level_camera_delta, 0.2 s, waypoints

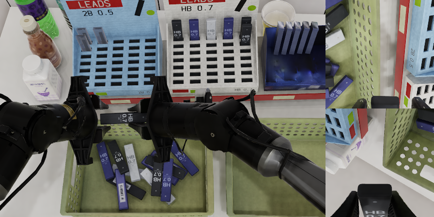R -118 702 340, -68 63 37, -1 50 -86, 19. L -180 689 336, 25 86 45, -2 -46 89, 30. Camera 879, -9 89 45, 99 10 0

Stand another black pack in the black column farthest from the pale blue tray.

R509498502508492490488 L496479481501507504501
